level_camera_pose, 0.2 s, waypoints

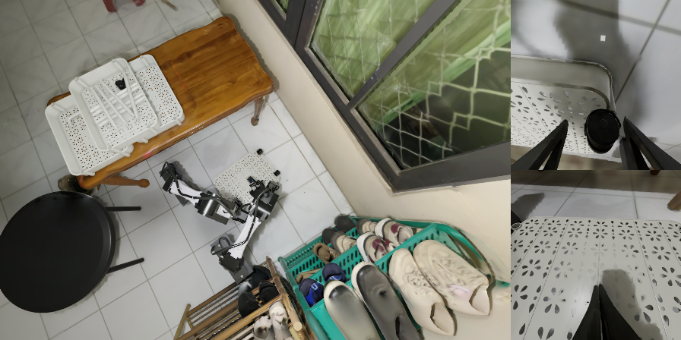R -39 1330 181, -57 58 59, 73 4 68, 0. L -143 1317 34, -5 99 14, -74 6 -67, 72. Camera 1402, 0 98 19, 100 0 0
R490832295443558559573504568000 L464829259495599514426506433072

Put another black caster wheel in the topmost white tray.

R490839291448566554575506565000 L465829258496599513425505434073
